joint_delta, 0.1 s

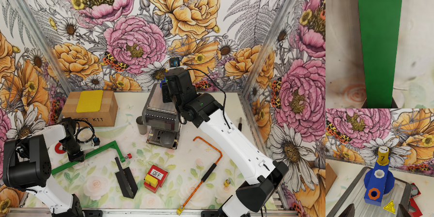R joints 40 91 104 -42 26 13, 389 -80 404, 89 16 -42, 17 -98 0, 49. L joints 14 100 56 -51 0 72, 260 366 25, -6 -1 -100, -86 -51 5, 21. Camera -124 -52 883, 64 1 -77, 1 -100 -1

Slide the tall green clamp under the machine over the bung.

R500500500500500500501 L520428607356539498479
